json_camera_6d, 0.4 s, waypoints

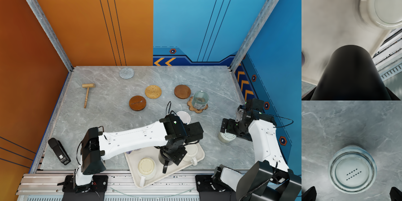R 397 153 786, 8 35 93, 94 27 -18, 92. L 75 221 685, 2 55 84, 77 53 -36, 78. Camera 847, 0 -55 -84
{"right": {"position": [0.397, 0.153, 0.786], "rotation": [0.320, -0.896, 0.307, 0.944, 0.274, -0.184], "gripper": 0.092}, "left": {"position": [0.075, 0.221, 0.685], "rotation": [0.642, -0.646, 0.412, 0.766, 0.529, -0.364], "gripper": 0.078}}

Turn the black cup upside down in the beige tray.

{"right": {"position": [0.401, 0.166, 0.833], "rotation": [0.320, -0.897, 0.306, 0.944, 0.275, -0.183], "gripper": 0.093}, "left": {"position": [0.078, 0.251, 0.730], "rotation": [0.642, -0.644, 0.415, 0.767, 0.530, -0.363], "gripper": 0.038}}
